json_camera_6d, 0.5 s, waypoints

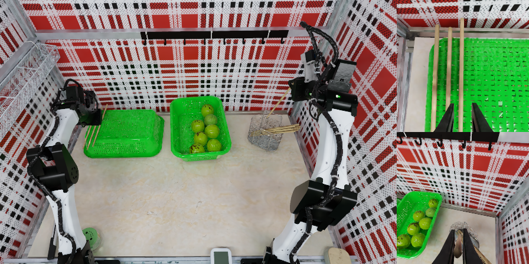R 320 -168 766, -23 -43 87, 97 -16 18, 8. L -462 -56 1036, -1 9 100, 100 -2 1, 20. Camera 903, -1 -64 -77
{"right": {"position": [0.320, -0.168, 0.766], "rotation": [-0.061, -0.891, -0.450, 0.971, -0.158, 0.181], "gripper": 0.008}, "left": {"position": [-0.462, -0.056, 1.036], "rotation": [-0.019, -0.996, 0.088, 1.000, -0.018, 0.008], "gripper": 0.020}}

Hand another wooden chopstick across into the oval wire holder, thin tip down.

{"right": {"position": [0.321, -0.142, 0.840], "rotation": [0.011, -0.900, -0.436, 0.964, -0.106, 0.243], "gripper": 0.000}, "left": {"position": [-0.464, -0.048, 1.067], "rotation": [-0.015, -0.995, 0.098, 1.000, -0.015, 0.007], "gripper": 0.020}}
